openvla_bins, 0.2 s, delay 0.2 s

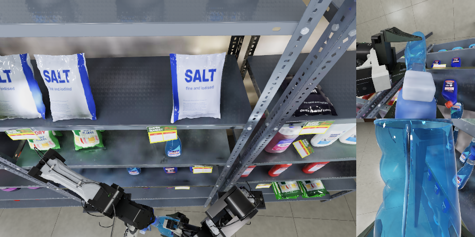R -53 471 875, -88 1 47, 27 -82 51, 76. L -111 388 771, 43 55 72, -87 2 50, 31. Camera 1358, -1 -55 -83

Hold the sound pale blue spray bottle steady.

129 129 130 129 131 128 98 127 128 128 125 125 124 166
